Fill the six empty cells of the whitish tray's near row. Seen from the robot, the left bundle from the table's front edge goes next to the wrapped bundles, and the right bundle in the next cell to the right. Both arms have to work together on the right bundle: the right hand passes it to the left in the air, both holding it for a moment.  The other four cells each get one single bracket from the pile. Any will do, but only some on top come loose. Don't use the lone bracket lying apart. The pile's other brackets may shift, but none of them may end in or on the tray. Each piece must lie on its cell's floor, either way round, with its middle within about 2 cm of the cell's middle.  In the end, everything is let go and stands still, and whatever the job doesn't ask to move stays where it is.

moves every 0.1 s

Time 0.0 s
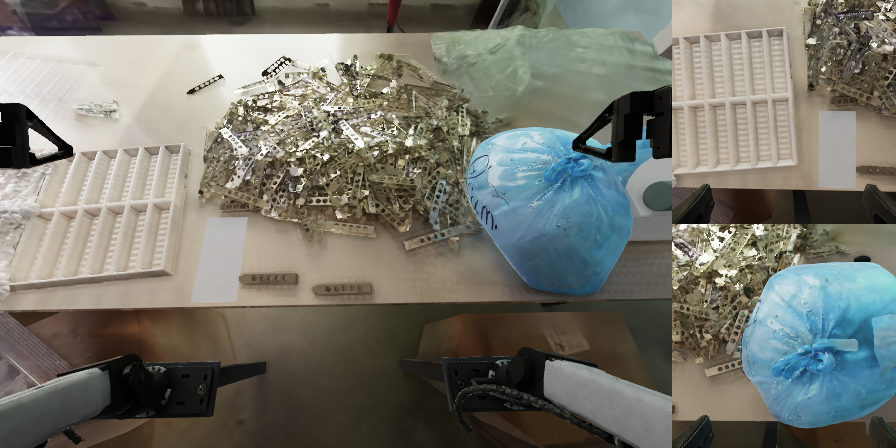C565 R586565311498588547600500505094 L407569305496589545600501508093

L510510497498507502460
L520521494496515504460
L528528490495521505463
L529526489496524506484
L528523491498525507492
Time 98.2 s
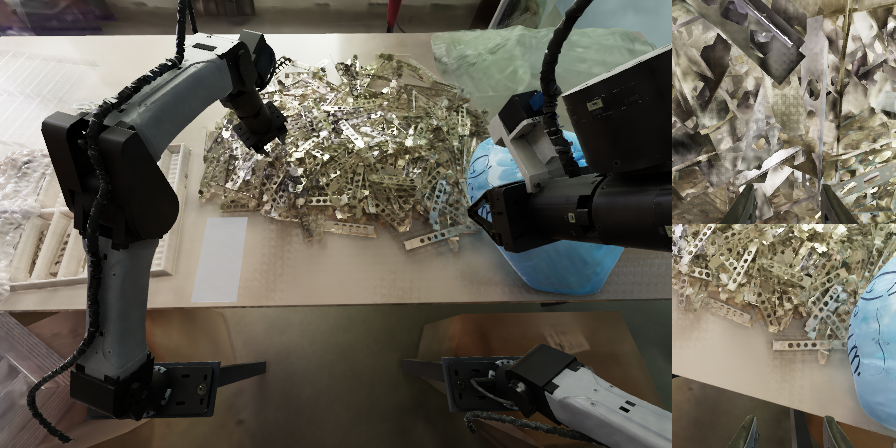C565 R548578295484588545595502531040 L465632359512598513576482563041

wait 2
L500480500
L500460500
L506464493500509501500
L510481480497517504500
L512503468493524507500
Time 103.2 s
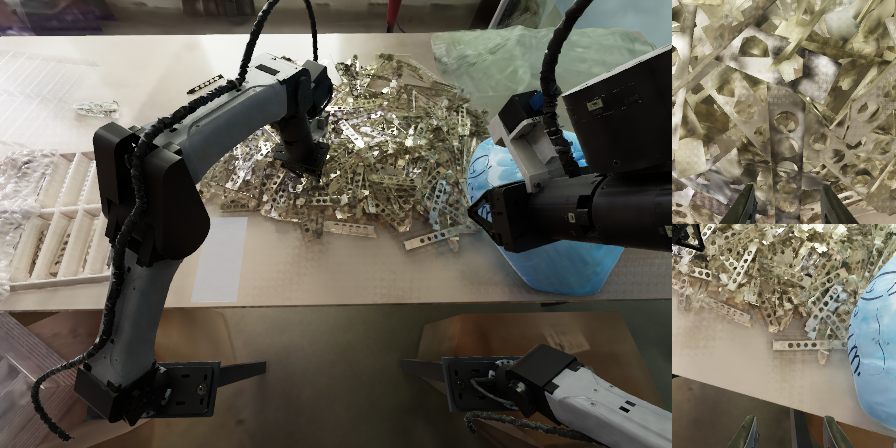C565 R548578295484588545595502531040 L485635339509600499595492469041

L502506501500499497500
L502508501500499497500
L502506500
L502502500500499497500
L502499501500499497500
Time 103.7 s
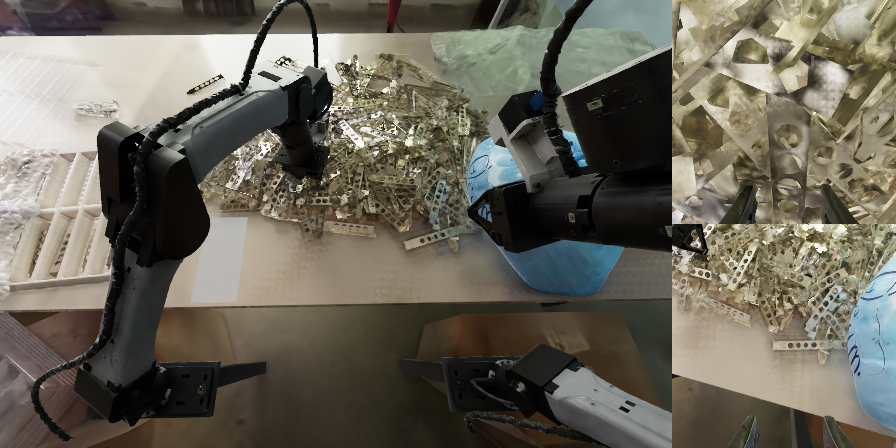C565 R548578295484588545595502531040 L485638339509600500595491469041

L501498500
L501498500
L501498500
L501498500
L500498500
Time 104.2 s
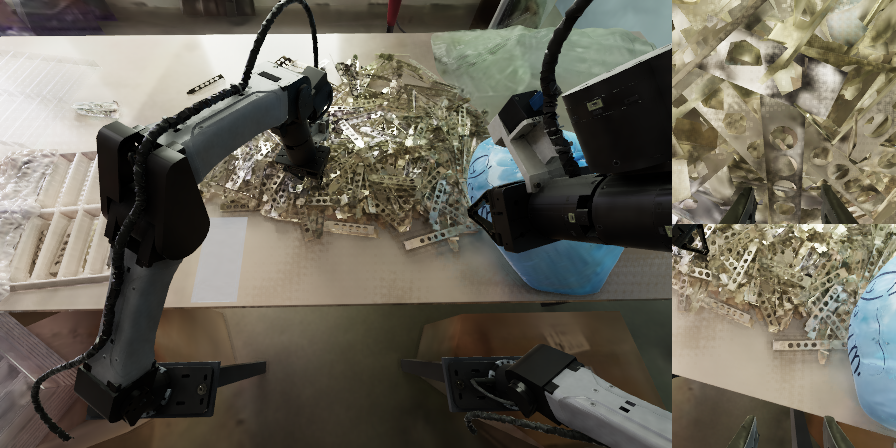C565 R548578295484588545595502531040 L486638339511599499595490469041

L499498500
hold
hold
hold
hold
hold
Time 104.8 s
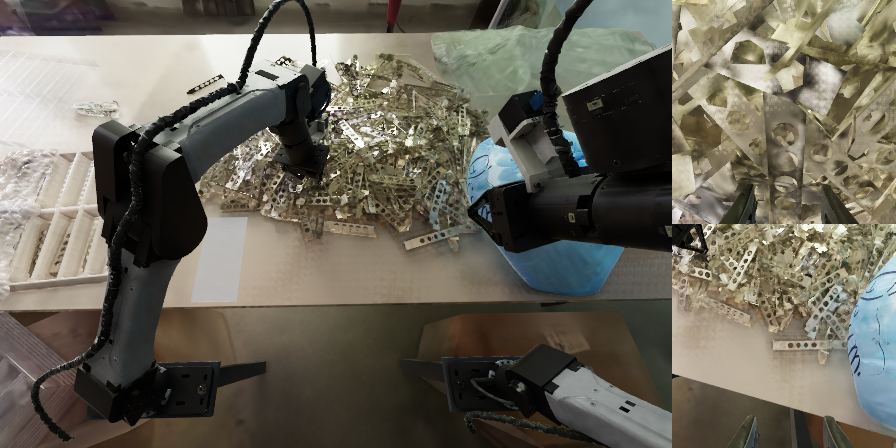C565 R548578295484588545595502531040 L485637339512599499595489470041

L500501500500500500466
L500501500500500500467
L500501500500500500483
L500500500500500500492
L500500500500500500492
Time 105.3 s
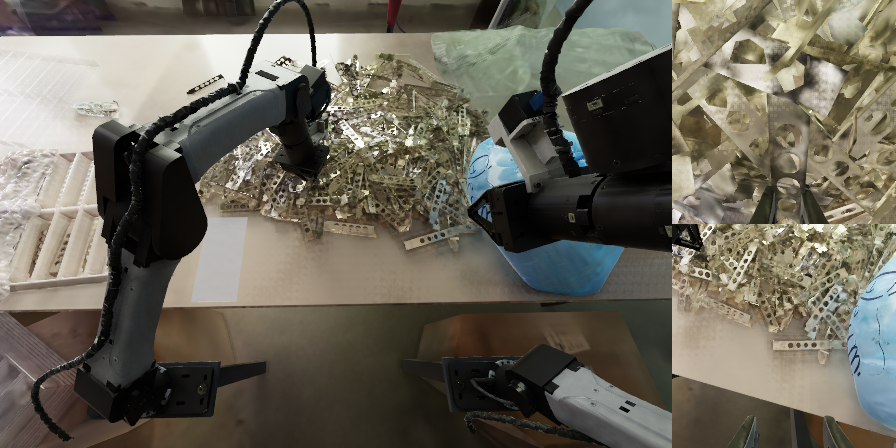C565 R548578295484588545595502531040 L485637339512599499595489470017

L500500500500500500492
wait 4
L498483500
L495466499
L483461495501499500490
L471465489501497501490
L461474480499497502490
L458484480499496503490
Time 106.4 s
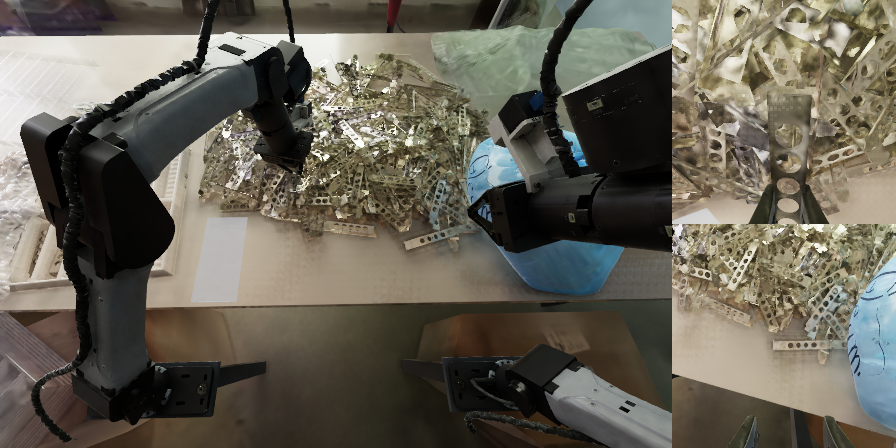C565 R548578295484588545595502531040 L477624335512599500596489474017

L459491483499496503490
L460496484500496503490
L460499487501495503490
L459501487502495504490
L460502489503494504490
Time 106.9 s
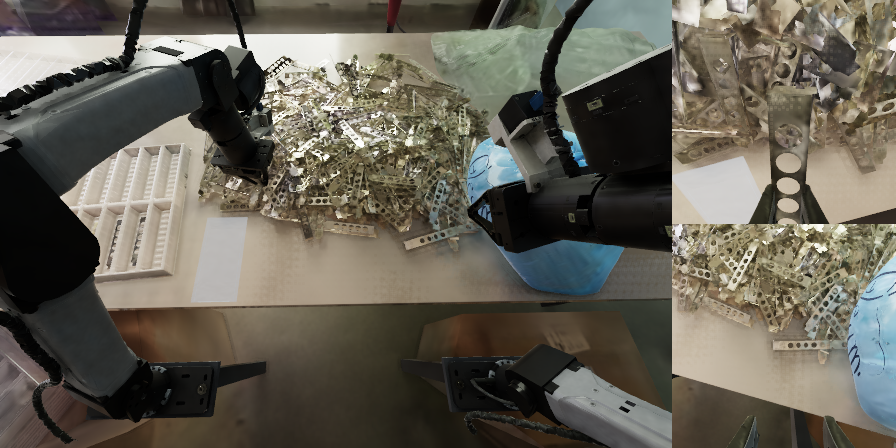C565 R548578295484588545595502531040 L460622326510599498598490484017

L459504489503494504490
L459505489503493505490
L459506489502493505490
L458507489502493505490
L458507488502493505490
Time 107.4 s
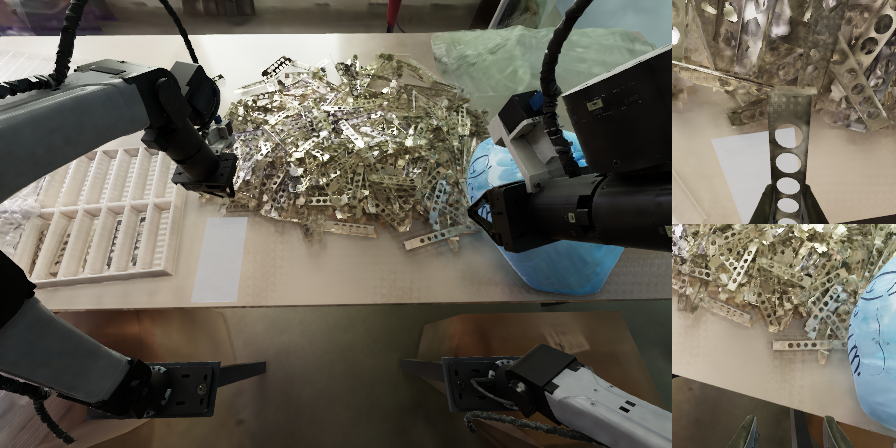C565 R548578295484588545595502531040 L444624319507600500600493497017

L457507487502494505490
L457508487502495505490
L457508488501495505490
L458510488501496505490
L458511487501497505490
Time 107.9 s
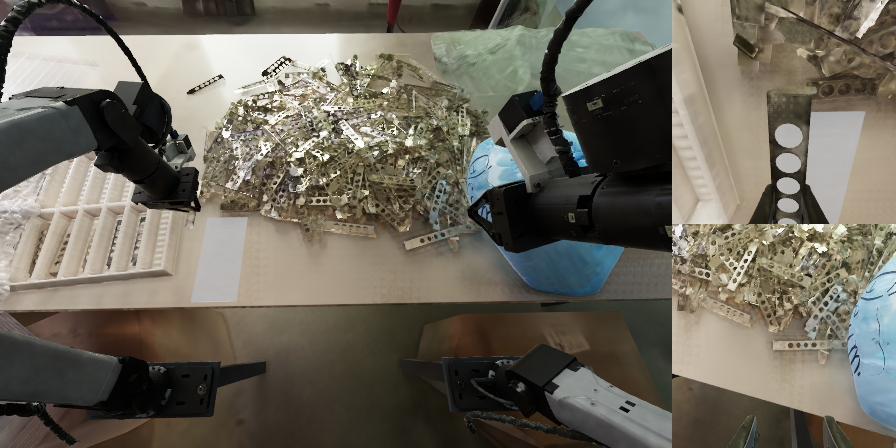C565 R548578295484588545595502531040 L427626313504600502600496509017

L458512486500498505490
L461512487500498505490
L472509493500500504490
L476509493500501504490
L479508495500502503490
